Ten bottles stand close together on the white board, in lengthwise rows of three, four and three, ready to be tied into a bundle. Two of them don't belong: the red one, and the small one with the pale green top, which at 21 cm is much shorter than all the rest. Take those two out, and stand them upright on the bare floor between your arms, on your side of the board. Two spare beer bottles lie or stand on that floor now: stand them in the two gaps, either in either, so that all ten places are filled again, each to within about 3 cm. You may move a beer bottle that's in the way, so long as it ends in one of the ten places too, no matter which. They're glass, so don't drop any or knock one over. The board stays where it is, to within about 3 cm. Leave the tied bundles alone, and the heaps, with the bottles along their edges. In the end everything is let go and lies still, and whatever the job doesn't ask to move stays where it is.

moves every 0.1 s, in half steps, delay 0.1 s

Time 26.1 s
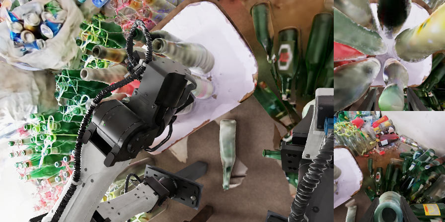C620 R503612248502565576600500497030 L431630259478591534586501552044

L499504506502500500460
L499504504502500500475
L498504502500500500475
L498504502500500500475
L498494502
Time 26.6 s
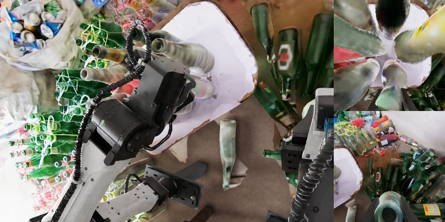C620 R503612248502565576600500497030 L431630260478591535586501551026

L498486502
L498478502
L498468502
L501468504
L501470504
L499476504
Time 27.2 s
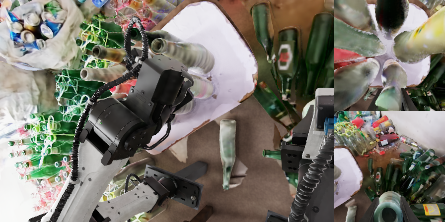C620 R503612248502565576600500497030 L431629260479592534586500551026

L498478502
L499478504
L499478506
L499482506
L498490502
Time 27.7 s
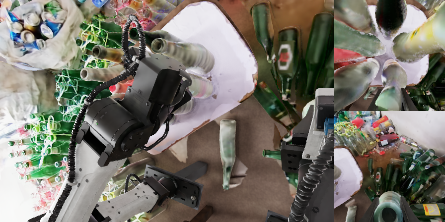C620 R503612248502564576600500497030 L431627261480592535586499551026

L496496501
L496498501
hold
L498498502
L498498502
